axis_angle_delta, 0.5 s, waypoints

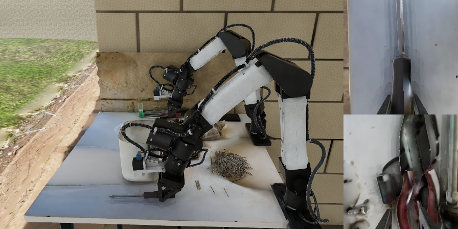R 385 -391 27, 37 -2 -93, -2 -100 2, 33. L 375 221 25, 36 2 -93, 5 -100 0, 25. Camera 316 879 546, 4 -92 -38, -100 -5 0

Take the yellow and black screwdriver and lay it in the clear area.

right position: -0.1 0.3 -1.5; rotation: 0.72 0.66 0.21 0.8; gripper: 3.4
left position: -0.3 0.0 -1.1; rotation: -0.10 0.51 -0.85 1.2; gripper: 0.0
